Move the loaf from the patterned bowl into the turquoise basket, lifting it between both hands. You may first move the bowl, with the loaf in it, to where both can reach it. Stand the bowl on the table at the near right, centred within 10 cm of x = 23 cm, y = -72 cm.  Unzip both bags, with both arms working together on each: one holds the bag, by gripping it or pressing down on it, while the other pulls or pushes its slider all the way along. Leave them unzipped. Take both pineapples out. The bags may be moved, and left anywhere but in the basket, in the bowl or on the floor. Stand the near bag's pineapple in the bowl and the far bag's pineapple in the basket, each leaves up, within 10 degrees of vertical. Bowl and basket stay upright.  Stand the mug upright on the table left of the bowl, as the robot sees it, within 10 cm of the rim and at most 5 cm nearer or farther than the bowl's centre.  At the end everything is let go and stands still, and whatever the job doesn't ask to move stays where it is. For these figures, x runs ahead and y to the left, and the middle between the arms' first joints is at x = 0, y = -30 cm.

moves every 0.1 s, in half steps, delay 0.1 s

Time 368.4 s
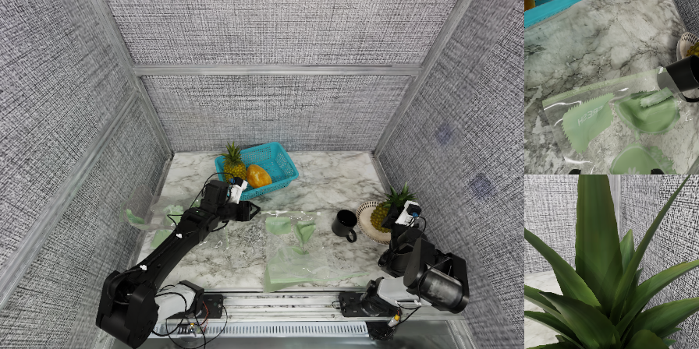C551 R630686365528501596596501472035 L494678357571555544570441460041

R490472507512494497500
R490470507512494497500
R491470505512494497500
R491470505512494497518
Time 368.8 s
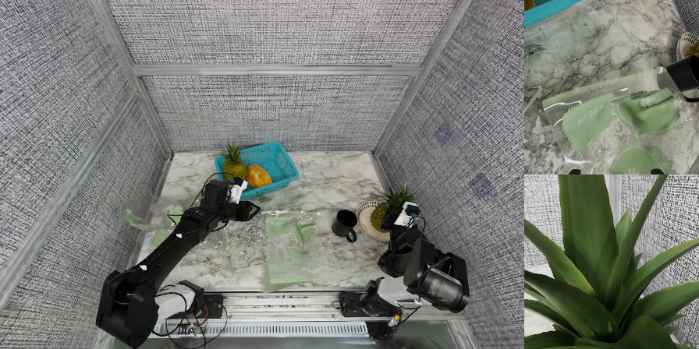C551 R629686365528502596596501472035 L494678357571555544570441460041

R491470505512494497518
R493462506516494494511
R495450507519496491500
R494448508519496491500
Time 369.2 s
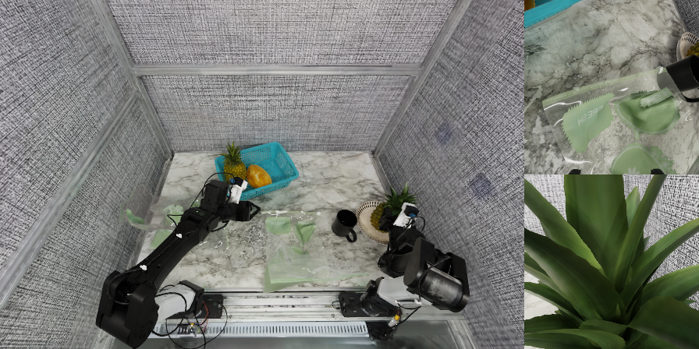C551 R629689364527506596596503472053 L494678357571555544570441460041

R494448508519496491500
R495448507519496491518
R495448507519496491518
R495446507519496491510
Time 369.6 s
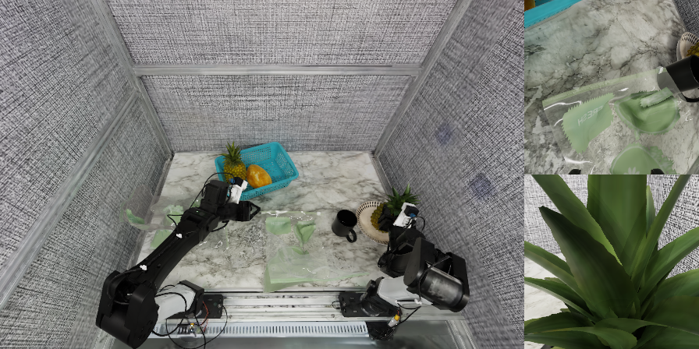C551 R629689364527506596596503472070 L494678357571555544570441460041

R494444508522496490500
R494444508522496490500
R494444508522496490500
R495418507515496491500
R495394507510496493500
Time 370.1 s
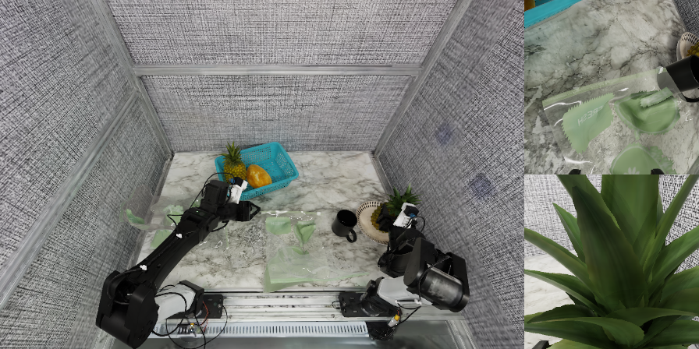C551 R629690364527508596596503472070 L494678357571555544570441460041

R497370507502496495500
R499368513495494496500
R495392511483494503500
R492408508478494506500
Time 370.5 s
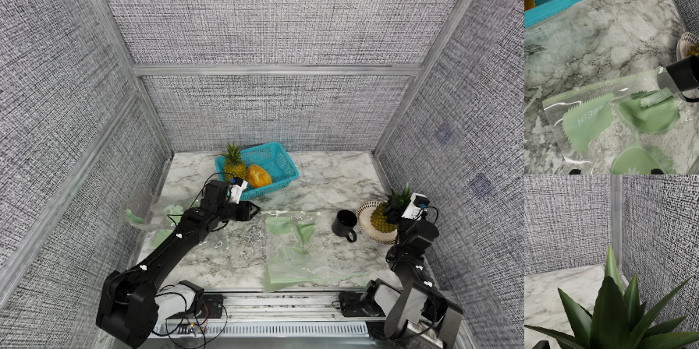C551 R629671365527509596596502473070 L494678357571555544570441460041

R479408502478496506500
R469400497481498503500
R447394487485500500500
R433392479486504498500
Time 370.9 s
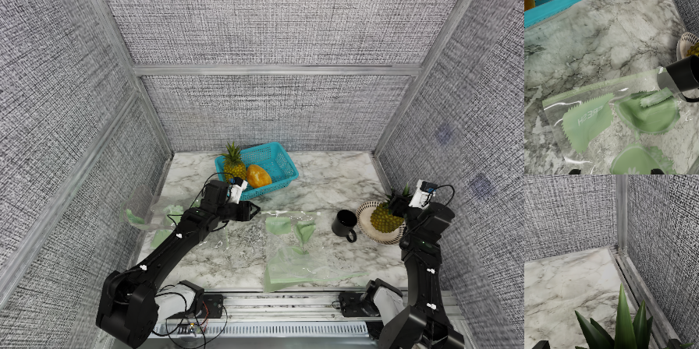C551 R625662365523528593597505475070 L494678357571555544570441460041

R429402473488510497500
R433410468492514499500
R447422468496518498500
R474430475504520500500
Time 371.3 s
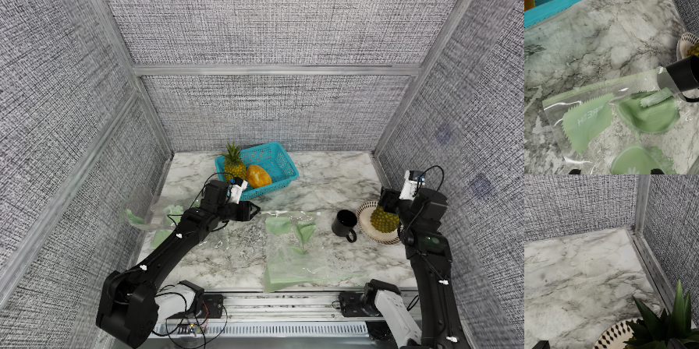C551 R609656361520542588597500477070 L494678357571555544570441460041

R485424480512522499500
R486418487515520500500
R481410494520516500500
R485408500523516502500
